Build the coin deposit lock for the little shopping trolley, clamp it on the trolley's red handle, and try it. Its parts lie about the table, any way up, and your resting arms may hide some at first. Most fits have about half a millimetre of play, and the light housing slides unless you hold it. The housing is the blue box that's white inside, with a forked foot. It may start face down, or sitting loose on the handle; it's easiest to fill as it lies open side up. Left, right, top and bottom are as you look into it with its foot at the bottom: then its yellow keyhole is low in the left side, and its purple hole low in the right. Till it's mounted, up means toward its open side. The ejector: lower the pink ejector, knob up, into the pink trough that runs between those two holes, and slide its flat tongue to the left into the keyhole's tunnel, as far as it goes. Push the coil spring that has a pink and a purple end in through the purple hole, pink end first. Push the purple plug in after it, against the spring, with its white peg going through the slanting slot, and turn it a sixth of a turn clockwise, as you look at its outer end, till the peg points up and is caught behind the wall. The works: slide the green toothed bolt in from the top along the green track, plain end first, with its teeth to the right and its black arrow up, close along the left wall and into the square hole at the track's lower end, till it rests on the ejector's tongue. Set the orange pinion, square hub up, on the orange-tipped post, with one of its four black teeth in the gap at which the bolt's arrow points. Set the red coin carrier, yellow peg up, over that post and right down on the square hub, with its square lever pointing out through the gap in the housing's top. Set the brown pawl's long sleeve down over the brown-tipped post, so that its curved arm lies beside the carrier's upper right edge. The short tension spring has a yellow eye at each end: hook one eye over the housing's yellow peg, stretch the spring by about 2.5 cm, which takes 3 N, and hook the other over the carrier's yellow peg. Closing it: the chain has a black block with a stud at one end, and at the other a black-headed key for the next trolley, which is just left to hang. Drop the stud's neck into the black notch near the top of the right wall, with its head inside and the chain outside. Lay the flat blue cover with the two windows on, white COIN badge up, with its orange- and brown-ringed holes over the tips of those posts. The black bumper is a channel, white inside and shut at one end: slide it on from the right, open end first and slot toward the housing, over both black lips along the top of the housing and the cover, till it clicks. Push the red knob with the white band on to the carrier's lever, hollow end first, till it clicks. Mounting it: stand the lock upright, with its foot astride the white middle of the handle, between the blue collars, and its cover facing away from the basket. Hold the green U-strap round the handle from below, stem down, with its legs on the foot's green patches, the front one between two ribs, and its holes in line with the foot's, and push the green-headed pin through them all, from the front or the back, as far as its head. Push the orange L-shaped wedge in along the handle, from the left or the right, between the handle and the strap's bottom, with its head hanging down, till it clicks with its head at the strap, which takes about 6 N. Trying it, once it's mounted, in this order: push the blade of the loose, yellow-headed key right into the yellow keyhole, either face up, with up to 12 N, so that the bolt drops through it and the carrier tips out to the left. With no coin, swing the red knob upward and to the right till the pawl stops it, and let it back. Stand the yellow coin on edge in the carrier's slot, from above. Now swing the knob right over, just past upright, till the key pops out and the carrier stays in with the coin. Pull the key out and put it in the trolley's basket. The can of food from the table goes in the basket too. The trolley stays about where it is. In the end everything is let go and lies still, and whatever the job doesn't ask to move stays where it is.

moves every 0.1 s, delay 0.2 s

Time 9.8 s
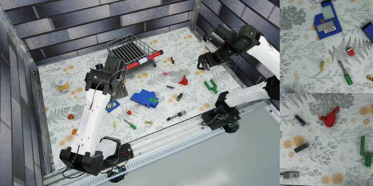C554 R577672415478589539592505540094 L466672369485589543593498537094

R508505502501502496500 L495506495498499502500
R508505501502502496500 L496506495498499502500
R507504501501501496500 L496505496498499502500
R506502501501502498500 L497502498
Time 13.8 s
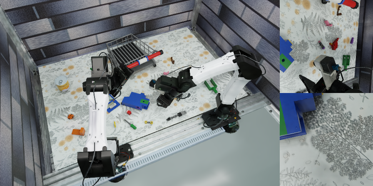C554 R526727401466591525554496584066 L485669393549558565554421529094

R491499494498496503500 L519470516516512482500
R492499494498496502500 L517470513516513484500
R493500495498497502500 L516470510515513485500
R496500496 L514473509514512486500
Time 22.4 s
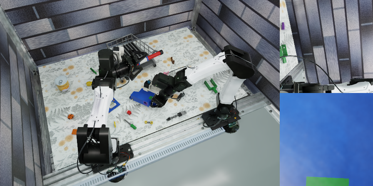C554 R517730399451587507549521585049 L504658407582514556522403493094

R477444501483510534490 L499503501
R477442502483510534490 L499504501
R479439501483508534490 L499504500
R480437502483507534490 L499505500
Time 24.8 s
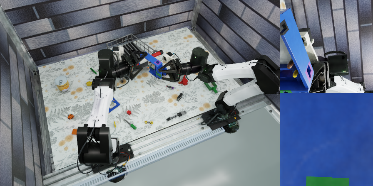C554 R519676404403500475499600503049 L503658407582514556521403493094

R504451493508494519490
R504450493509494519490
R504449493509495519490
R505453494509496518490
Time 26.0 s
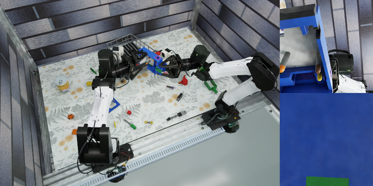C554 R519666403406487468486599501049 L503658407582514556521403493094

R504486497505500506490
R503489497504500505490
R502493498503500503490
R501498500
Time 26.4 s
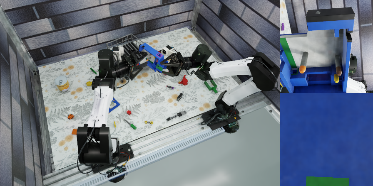C554 R520662402407483467480598505049 L503658407582514556521403493094

R500501500
hold
R499502501
R499502501
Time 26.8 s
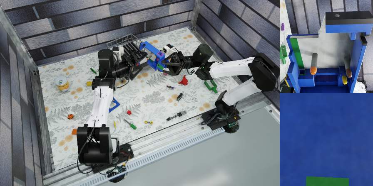C554 R520661402408482466479597507049 L503658407582514556521403493094

hold
hold
hold
hold
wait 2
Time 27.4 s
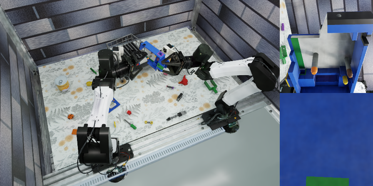C554 R520661402408482466479597507049 L503658407582514556521403493094

hold
hold
hold
hold
hold
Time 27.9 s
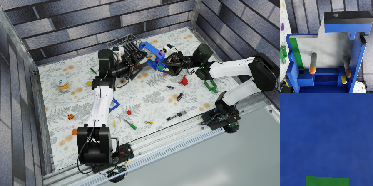C554 R520662402407483466479598507049 L503658407582514556521403493094

L507500508500498498500
L512500514500497497500
L514500517500496496500
L514500515500497496500
L511499512501497497500
L510498510501498498500
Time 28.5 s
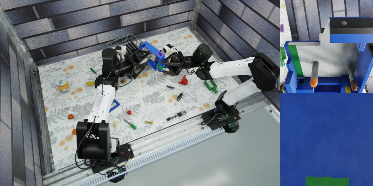C554 R520662402407483466479598507049 L507660411581514557520402495094

L509499508
L507498505
L507496504
L508496503501500498500
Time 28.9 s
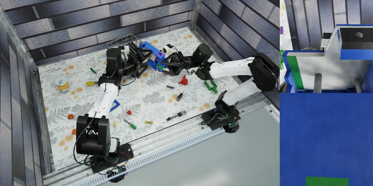C554 R520662402407483466479598507049 L510661413580514558520402496093

L509497504
L509498504500501498500
L506496503
L504494502
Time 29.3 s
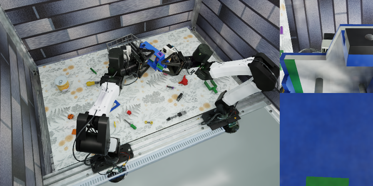C554 R520662402407483466479598507049 L512662414580514558520402496093

L503493501
L503493501
L503493501
L503493501
L502493501
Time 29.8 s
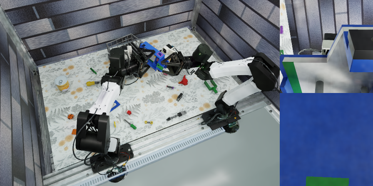C554 R520662402407483466480598506049 L512662414580514558520402497093

L501493500
L500493500
L500495500
L500497500
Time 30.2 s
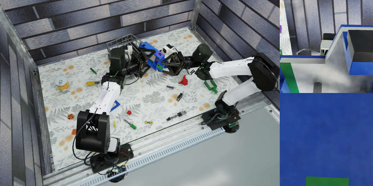C554 R520662402407483466480598506049 L513661415581513558519402497093

hold
hold
hold
L500500500500501500472
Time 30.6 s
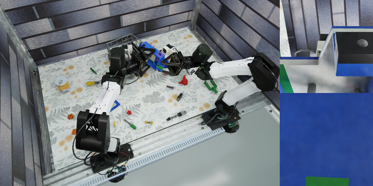C554 R520662402407483466480598506049 L513661415581512558518402496093

L500500500500501500472
L500500500500500500485
L500500500500500501485
L500500500500500501485
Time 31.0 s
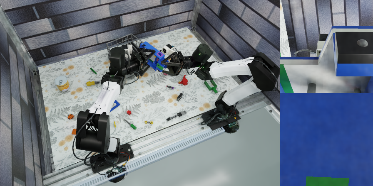C554 R520662402407483466480598506049 L513661415581512558518402496081

hold
hold
hold
hold
R500500500499500500514
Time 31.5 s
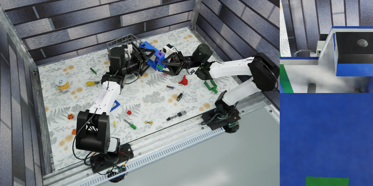C554 R520662402407483466479598507049 L513660415581513558519402495081

R500500500499500500507
hold
R500503500
R500503500
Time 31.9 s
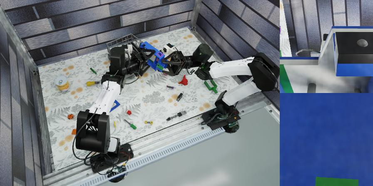C554 R520661402408482466478597508056 L513660415581513558519402496081

R500503500
R500503500
R500503500
R500503500
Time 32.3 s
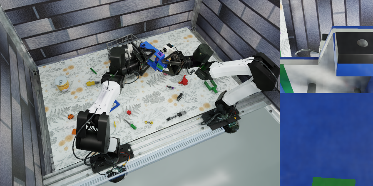C554 R520661402408482466478597507056 L513660415581513558519402496081

R500503500
R500503500
R500503500
R500503500
R500503500
R500503500
R500503500
R500503500
R500503500
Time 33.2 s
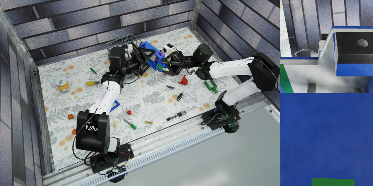C554 R520661402408482467478597506056 L513660415581513558519402495081

R500502500
R500502500
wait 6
R513503505
R527506510
R531506510
R525497515502497501500 L490508497495499501490
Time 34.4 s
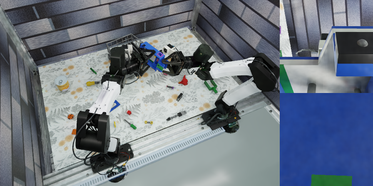C554 R523663405406482470480598506056 L513661415581513558519402496081

R517489521502494501500 L481517493490498502490
R513486527502495500500 L476523490487498503490
R505482502503494501500 L478528488484498504490
R499480473504494502500 L485529485483500505490
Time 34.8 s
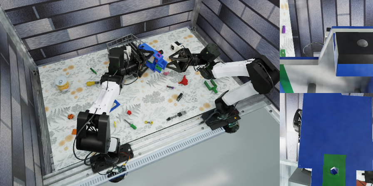C554 R530663415406482472481598504056 L509665415578519559521402504081

R496483462504494501500 L491526485484501505490
R496491476502498500500 L492529485482501506490
R495502497 L492531486481500507490
R493507508497503497500 L492534487479499508490
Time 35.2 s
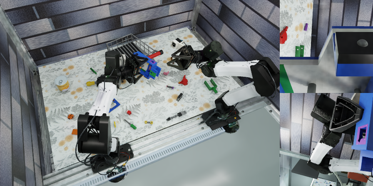C554 R531655405409480464476597509056 L504675412575534556525406522081

R494506507498502498500 L491536489478498510490
R495504504 L492538489477498511490
R495503504 L493538487477498512490
R497502502 L495538485477498513490
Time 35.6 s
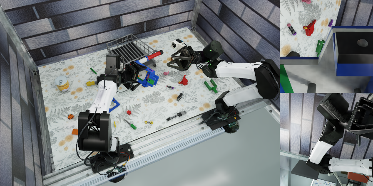C554 R530657406408482467478597507056 L502687408570552549533416542081

R498500501 L497537484477499513490
L498537483477500514490
L498536482477500515490
L499535481477500515490
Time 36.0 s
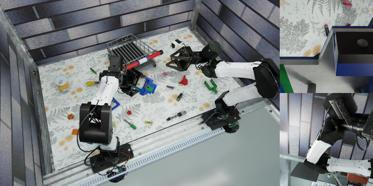C554 R529658407407482468479598506056 L501699405561570536541432561081

R500498500 L500534480477500516490
R500498500 L501532480477500516490
R500498500 L501531479477499517490
R500497500 L502530479477499517490
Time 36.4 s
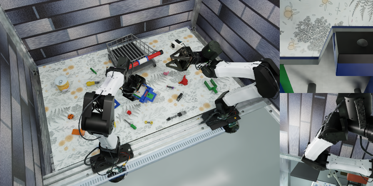C554 R529658407407482468479598506056 L502711401550584520552453571081

R500498500 L502529478476499518490
L506528480476499519490
L509526480476499519490
L506517482481498515490
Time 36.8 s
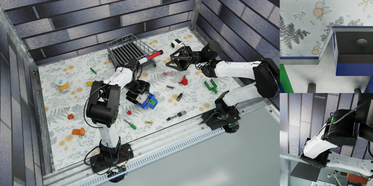C554 R529658407407482468479598506056 L505720398535594502559476577081

L503514484485498511490
L499512485488497509490
L500513487489498508490
L502513487489498507490
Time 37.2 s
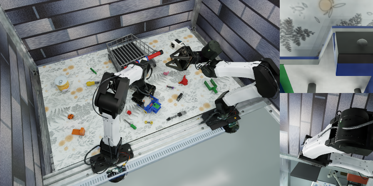C554 R529658407407482468479597507056 L509726398526596493562489578081

L500508488490498505490
L498506489492498504490
L496506490493498504490
L496508490493498503490
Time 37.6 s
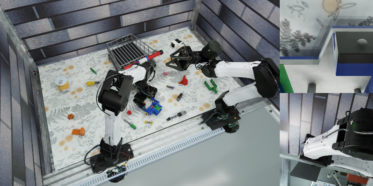C554 R529657407407482467478597507056 L510730397523597489562494578081

L496510489493499503490
L496512488493499503490
L495510486493499504490
L494509484492499504490
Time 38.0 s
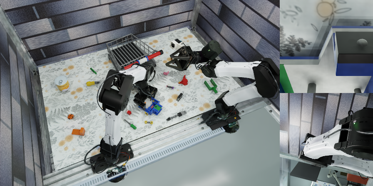C554 R529657407407482467478597507056 L511731398523597491562493578081

L494507483491499504490
L494507483491499504490
L494507483491499504490
L494507483491499504490
L494507484492499504490
L494507484492499504490
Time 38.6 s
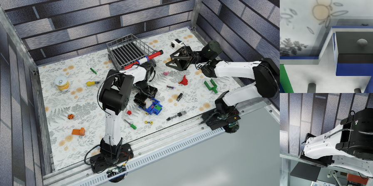C554 R529657407407482467478597507056 L511732398523597491561493579081

L495506486493500503490
L495506486493500503490
L496505488494501502490
L496504490495501502490
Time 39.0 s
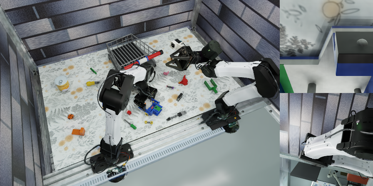C554 R529657407407482467478597507056 L511732397522597488560496580081

L497504492497501502490
L497503493497501502490
L497503493497501502490
L497503493497501502490
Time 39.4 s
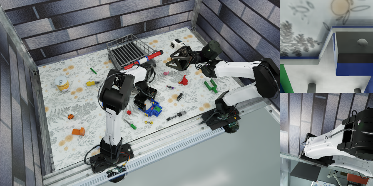C554 R529657407407482467478597507056 L511732396522597487560497580081

L497503494497500502490
L497503495
L498502498499500501490
L498501501500500500490
L499500503501500500490
L499500503
L499500503
L499500503
L499500503
L499500503
L499500503
L499500503
L499500503
L499500503501500500514
L499500503501499500513
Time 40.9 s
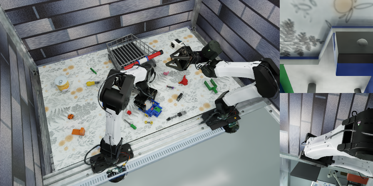C554 R529657407407482467478597507056 L511732396522597486561498580081

L499500503501499500511
L501496505503500499500
L501494507504500498500
L501494507504500498500
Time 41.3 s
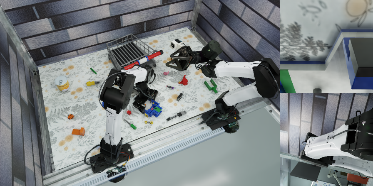C554 R529657407407482467478597507056 L510734395520597484561501580093

L501494506503500498500
L502494506503500498500
L503494506503500498500
L503494505503500499500
L502495505503500499500
L502496504
L501498503
L501499502
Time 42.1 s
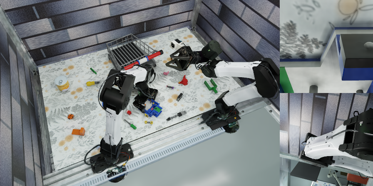C554 R529657407407482467478597507056 L510733396521597486561498579093

hold
hold
hold
hold
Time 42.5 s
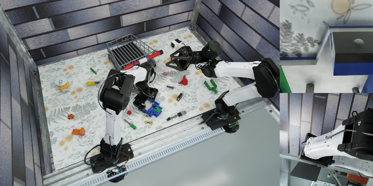C554 R529657407407482467478597507056 L511732396522597487561497579093

hold
R503504505496504497470 L496486501500501499500
R505509511492509494470 L493471503500502499500
R506510512491510493485 L492467502500503499500
R503516520490515490500 L490473497502510496500
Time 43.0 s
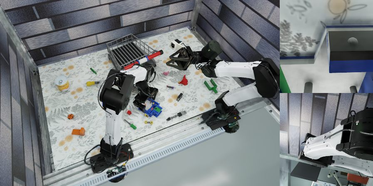C554 R530658407407483468480598505026 L511730397522597488561496579093

R499524528488518487500 L490484491502516493500
R497530533488521484500 L490493487503522492500
R497532536489522483500 L492498487504524491500
R497531536491522481500 L494501486505526490500
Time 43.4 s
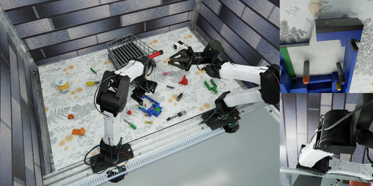C554 R530662411402490482491599496026 L508721400526596493569487572093

R498529536493521480500 L496501489507526489500
R500530534495520479500 L497501491509526488500
R501533532495519478500 L498501493510526488500
R503537531496518476500 L499501494511527488500
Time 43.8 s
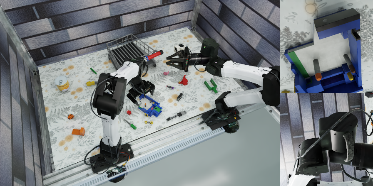C554 R529670420400507500507599487026 L505721397531595493582477553093

R504537529496517475500 L499501495512527488500
R506536527498515474500 L499502494513526488500
R507535524499513474500 L499502494514526488500
R508535521500511473500 L500501495515525488500
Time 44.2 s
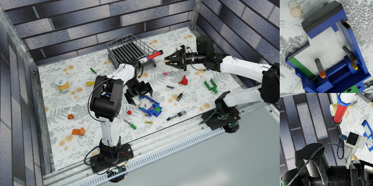C554 R529680429406530515527594478026 L503720396538592495589465530093

R509535520500510472500 L500501496516526488500
R511533519501509472500 L501501497517525488500
R512532518502508472500 L501502496518525488500
R514531516502506471500 L501502496518525489500
